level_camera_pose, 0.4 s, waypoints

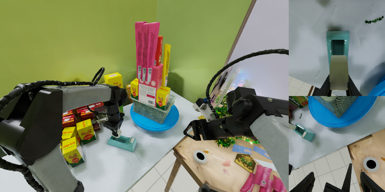R 202 347 263, -36 81 46, 93 28 25, 76. L -141 464 359, -1 100 -1, 29 1 96, 24. Camera 569, 1 56 83, 100 -2 0
R551587316464581546593528525076 L465616340499600499529501596024

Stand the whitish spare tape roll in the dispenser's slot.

R551587316464581546593528525077 L465619339500600499529501596017
